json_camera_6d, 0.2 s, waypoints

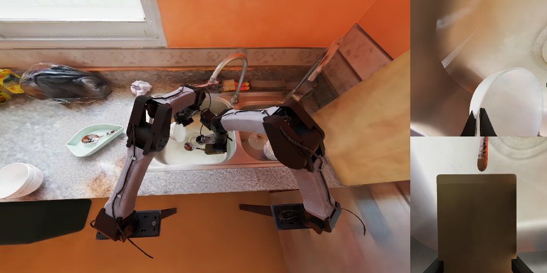R 76 53 706, 7 45 89, 9 -89 44, 57. L -150 -77 725, -52 31 80, 55 83 3, 5. Camera 741, 2 -44 -90
{"right": {"position": [0.076, 0.053, 0.706], "rotation": [-0.993, -0.047, 0.105, 0.089, -0.894, 0.439], "gripper": 0.057}, "left": {"position": [-0.150, -0.077, 0.725], "rotation": [0.656, -0.455, 0.602, 0.551, 0.834, 0.031], "gripper": 0.005}}

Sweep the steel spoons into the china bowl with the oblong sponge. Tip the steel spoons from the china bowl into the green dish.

{"right": {"position": [0.082, 0.051, 0.700], "rotation": [-0.994, -0.048, 0.103, 0.088, -0.895, 0.438], "gripper": 0.016}, "left": {"position": [-0.161, -0.038, 0.723], "rotation": [0.657, -0.249, 0.711, 0.481, 0.865, -0.142], "gripper": 0.000}}
